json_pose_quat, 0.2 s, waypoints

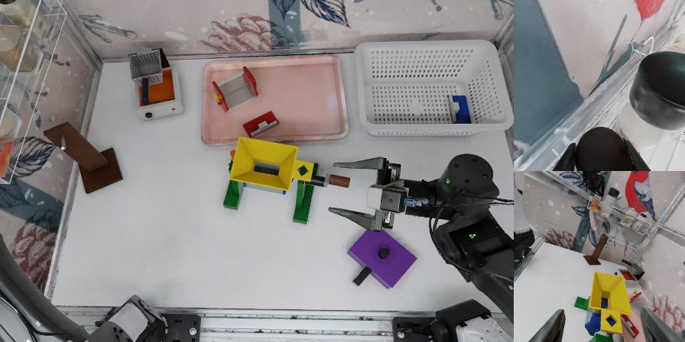R 219 -75 301, 18 98 -6, 89 -13 44, 70. L 267 550 407, 69 58 -44, 64 -77 0, 41. Camera -11 7 905, 40 8 -91, 2 -100 -8
{"right": {"position": [0.219, -0.075, 0.301], "rotation": [0.312, -0.439, -0.579, -0.612], "gripper": 0.070}, "left": {"position": [0.267, 0.550, 0.407], "rotation": [0.180, -0.798, -0.290, -0.497], "gripper": 0.041}}

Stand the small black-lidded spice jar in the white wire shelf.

{"left": {"position": [0.270, 0.545, 0.404], "rotation": [0.174, -0.795, -0.279, -0.510], "gripper": 0.000}}
